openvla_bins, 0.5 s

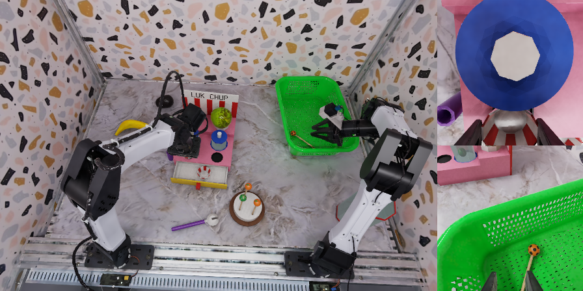R 345 -52 891, -79 4 61, 34 -80 49, 26. L -111 21 889, 0 26 97, 99 13 -3, 48. Camera 843, 2 -53 -85

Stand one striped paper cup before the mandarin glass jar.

128 128 128 128 128 128 71 128 129 128 126 128 128 126
